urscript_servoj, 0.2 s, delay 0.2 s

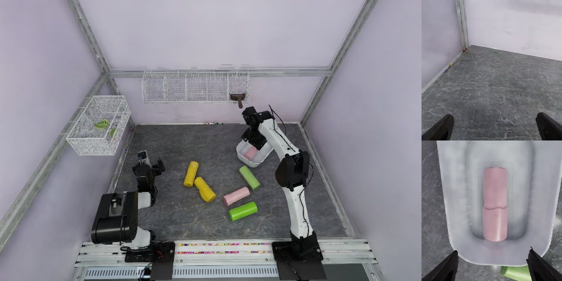R joints 19 137 136 -80 11 61, 482 -173 128, 23 -12 -97, -67 -74 -7, 71. L joints 4 86 20 49 -7 -7, 385 363 113, 93 22 -29, 25 -97 8, 92. Camera -118 58 896, 63 -1 -78, -1 -100 0
servoj([0.3243, 2.3837, 2.3767, -1.3879, 0.1884, 1.0621]) # right
rq_move(59) # right
servoj([0.0781, 1.5055, 0.3571, 0.8566, -0.1302, -0.1279]) # left
rq_move(0) # left

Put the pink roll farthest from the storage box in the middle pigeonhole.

servoj([0.3117, 2.4714, 2.3113, -1.3066, 0.1796, 1.0251]) # right
rq_move(44) # right
